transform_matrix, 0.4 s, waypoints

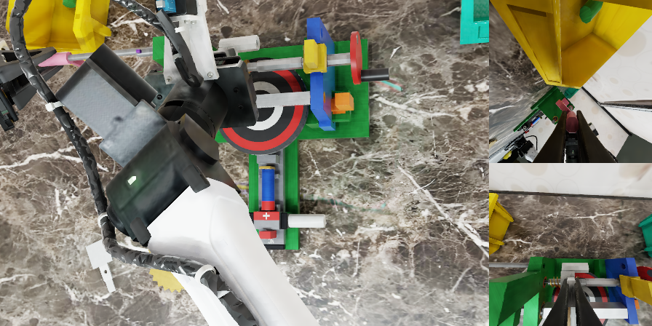R 451 24 133, 66 2 -75, 5 -100 2, 10. L 470 277 103, 50 -73 -46, 71 3 71, 15. Camera 299 -189 692, 7 32 -95, 3 -95 -32
right matrix: 0.753 0.047 0.656 0.451 0.046 -0.999 0.020 0.024 0.656 0.015 -0.755 0.133; gripper: 0.010
left matrix: 0.503 0.708 0.496 0.470 0.678 0.032 -0.734 0.277 -0.535 0.706 -0.464 0.103; gripper: 0.015

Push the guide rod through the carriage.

right matrix: 0.736 0.038 0.676 0.454 0.022 -0.999 0.033 0.026 0.676 -0.009 -0.737 0.139; gripper: 0.000
left matrix: 0.508 0.697 0.506 0.470 0.690 0.022 -0.724 0.278 -0.516 0.717 -0.470 0.106; gripper: 0.000
